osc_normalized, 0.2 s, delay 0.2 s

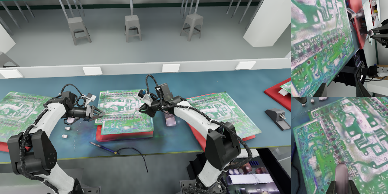R 374 -19 193, 24 76 -60, 92 -38 -12, 15. L 356 202 190, 15 -87 -47, -23 -50 84, 36. Camera -62 -18 830, 64 -4 -77, -6 -100 0

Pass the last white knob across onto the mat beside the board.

[-0.022, 0.113, -0.005, 0.024, -0.016, 0.042, 1.00, -0.008, -0.129, 0.003, -0.001, 0.033, -0.008, 0.24]
